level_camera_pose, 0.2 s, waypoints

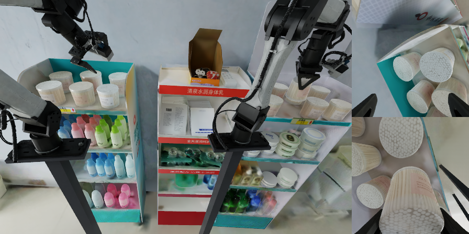R 529 248 650, 18 98 13, -37 19 -91, 69. L -268 208 641, 35 80 49, -41 60 -69, 93. Camera 408, 4 57 82, 100 -6 0
R632562413518598513463519409069 L433552410535580549459560431093

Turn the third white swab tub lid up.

R632560412520597515464521409058 L437542409551559563473580447094
